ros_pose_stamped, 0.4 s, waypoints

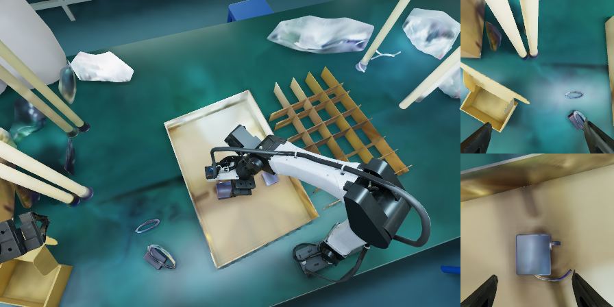R 293 -103 80, 8 42 -90, 98 -20 0, 78. L 277 352 321, 49 -1 -87, 0 -100 1, 92. Camera 68 -15 819, 39 -15 -91, -36 -93 0
right_pose: {position: {x: 0.2928, y: -0.1027, z: 0.0803}, orientation: {x: -0.757, y: -0.615, z: -0.170, w: 0.141}}
right_gripper: {position: 0.0777}
left_pose: {position: {x: 0.2773, y: 0.3525, z: 0.3207}, orientation: {x: 0.967, y: -0.001, z: 0.254, w: 0.006}}
left_gripper: {position: 0.0918}

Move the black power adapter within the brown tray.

right_pose: {position: {x: 0.2926, y: -0.0928, z: 0.0223}, orientation: {x: -0.757, y: -0.617, z: -0.164, w: 0.140}}
right_gripper: {position: 0.0782}
left_pose: {position: {x: 0.2774, y: 0.3524, z: 0.3209}, orientation: {x: 0.967, y: -0.001, z: 0.254, w: 0.006}}
